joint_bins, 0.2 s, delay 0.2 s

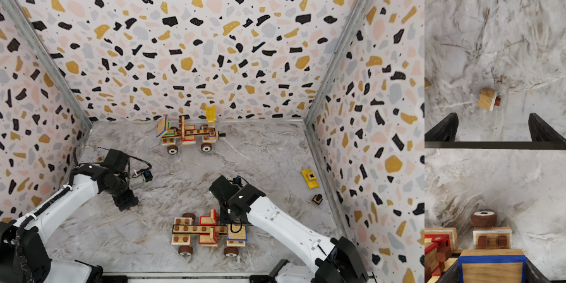R joints 42 74 57 -64 10 43, 193 -165 118, 25 -1 -97, -3 -100 0, 63. L joints -16 83 61 -53 1 46, 285 221 112, 24 -7 -97, -86 -48 -18, 77. Camera -118 -107 907, 63 2 -77, 0 -100 -3

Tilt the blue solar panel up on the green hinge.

105 107 114 141 98 113 60 128 128 128 128 128 128 210
